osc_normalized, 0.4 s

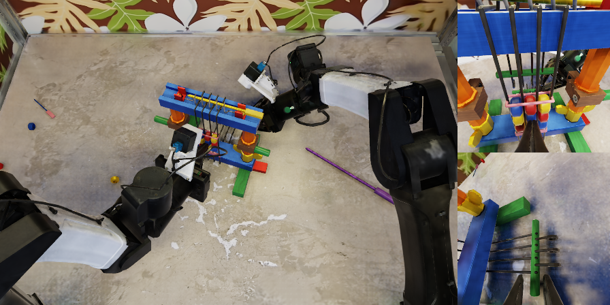R 449 -31 20, -4 83 -56, 81 -30 -50, 20. L 331 53 105, 86 -45 -24, -46 -89 0, 0. Camera -6 -5 720, 48 1 -88, 1 -100 -1

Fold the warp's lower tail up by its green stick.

[0.001, -0.003, -0.001, 0.001, -0.005, -0.007, 0.76, 0.000, 0.000, 0.000, 0.000, 0.000, 0.000, 1.00]
